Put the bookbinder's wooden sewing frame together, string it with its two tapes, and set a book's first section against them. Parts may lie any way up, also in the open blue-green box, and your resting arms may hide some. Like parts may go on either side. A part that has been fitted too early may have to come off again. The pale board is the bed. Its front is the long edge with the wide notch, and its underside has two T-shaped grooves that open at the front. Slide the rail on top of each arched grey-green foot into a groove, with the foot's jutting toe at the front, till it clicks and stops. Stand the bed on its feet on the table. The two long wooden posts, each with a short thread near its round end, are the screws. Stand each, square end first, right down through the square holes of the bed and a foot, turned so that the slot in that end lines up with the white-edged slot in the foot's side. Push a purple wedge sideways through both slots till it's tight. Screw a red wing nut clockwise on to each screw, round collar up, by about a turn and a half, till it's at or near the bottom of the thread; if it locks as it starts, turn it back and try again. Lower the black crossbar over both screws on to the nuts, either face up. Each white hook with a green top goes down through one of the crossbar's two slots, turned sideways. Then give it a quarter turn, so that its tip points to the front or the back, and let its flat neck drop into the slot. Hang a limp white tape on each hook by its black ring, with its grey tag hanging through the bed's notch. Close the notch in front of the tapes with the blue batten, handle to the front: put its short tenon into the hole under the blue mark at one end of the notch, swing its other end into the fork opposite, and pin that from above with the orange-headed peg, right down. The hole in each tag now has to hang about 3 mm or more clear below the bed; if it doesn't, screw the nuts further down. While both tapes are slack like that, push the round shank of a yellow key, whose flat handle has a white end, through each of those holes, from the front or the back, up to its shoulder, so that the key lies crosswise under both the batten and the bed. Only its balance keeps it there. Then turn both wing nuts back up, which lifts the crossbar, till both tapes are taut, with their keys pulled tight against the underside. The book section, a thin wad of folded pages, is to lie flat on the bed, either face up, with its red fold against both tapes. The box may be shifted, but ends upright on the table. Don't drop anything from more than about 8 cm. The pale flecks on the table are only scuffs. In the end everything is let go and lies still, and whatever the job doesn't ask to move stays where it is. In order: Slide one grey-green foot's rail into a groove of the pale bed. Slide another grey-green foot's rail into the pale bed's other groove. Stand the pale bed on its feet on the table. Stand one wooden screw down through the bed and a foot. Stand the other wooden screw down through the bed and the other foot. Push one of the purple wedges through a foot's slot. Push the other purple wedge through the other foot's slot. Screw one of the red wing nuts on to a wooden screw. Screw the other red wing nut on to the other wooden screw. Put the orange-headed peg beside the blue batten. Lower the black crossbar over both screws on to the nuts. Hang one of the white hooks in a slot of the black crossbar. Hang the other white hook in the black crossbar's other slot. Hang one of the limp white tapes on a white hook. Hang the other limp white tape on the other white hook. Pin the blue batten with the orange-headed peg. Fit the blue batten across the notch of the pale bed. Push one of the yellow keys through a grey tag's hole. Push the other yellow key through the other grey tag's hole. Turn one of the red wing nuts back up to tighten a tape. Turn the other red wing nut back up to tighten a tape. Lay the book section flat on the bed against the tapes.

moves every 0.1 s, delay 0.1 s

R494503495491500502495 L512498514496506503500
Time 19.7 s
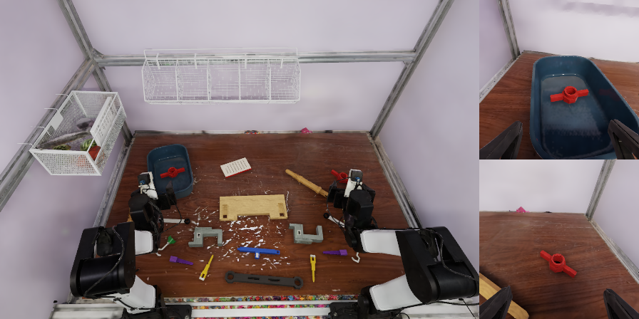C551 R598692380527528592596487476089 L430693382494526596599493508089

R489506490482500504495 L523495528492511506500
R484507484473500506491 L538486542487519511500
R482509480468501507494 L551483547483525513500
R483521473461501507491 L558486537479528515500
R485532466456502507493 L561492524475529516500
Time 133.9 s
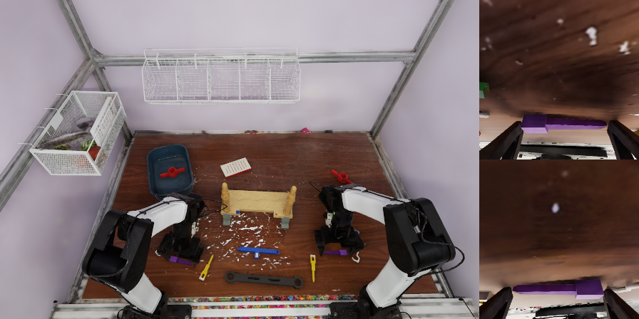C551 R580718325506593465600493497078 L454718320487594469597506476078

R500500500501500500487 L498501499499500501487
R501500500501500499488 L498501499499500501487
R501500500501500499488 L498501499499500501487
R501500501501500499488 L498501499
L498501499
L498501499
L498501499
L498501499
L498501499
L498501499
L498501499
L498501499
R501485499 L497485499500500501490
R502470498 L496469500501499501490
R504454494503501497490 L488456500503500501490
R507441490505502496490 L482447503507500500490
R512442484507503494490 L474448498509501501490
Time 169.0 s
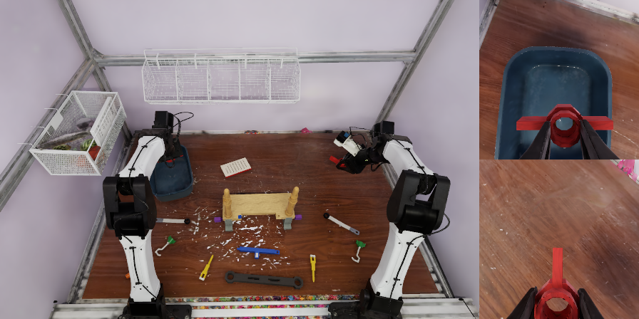C551 R594691405457582539567500574038 L438686413485587548595499531030

R449435473501487501490 L544433469499506500490
R449440468501487501490 L549436463500507500490
R449442466501487501490 L551438462501507501490
R448442460501486501490 L550446458501507501490
R447439456502484502490 L548452456501507501490
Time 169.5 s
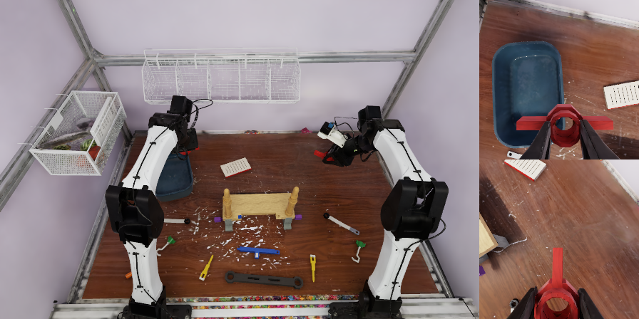C551 R573674396451582530553501585038 L459667404492587548598499517030

R450440451503484502490 L547454450501508501490
R453441448503485502490 L546451445502509501490
R460446447502486502490 L541450444503508500490
R465451448502487503490 L535451444504507500490
R468459445501487503490 L526457445504506500490
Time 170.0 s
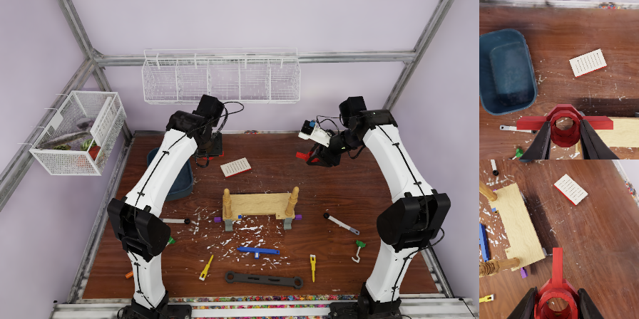C551 R554658381446582521536500593038 L481654385500588548600499500030

R468464441501486503490 L520462445503506500490
R471478445501486503490 L518472444503507500490
R476493450501488503490 L517481443503507501490
R485507462500491503490 L511497452502505501490
R489512473502493503490 L507507464502503501490
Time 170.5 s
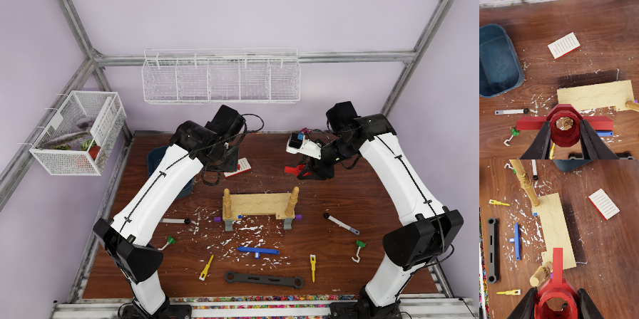C551 R544656361444582509521503598038 L492647363508587549599500485030

R491506485505495504490 L501514478503501500490
R492501490506496505490 L500514487505500498490
R493495494507497505490 L501507492506499497490
R494493495506497505490 L503501494507499496490
R495491496505498504490 L503497498507499496490
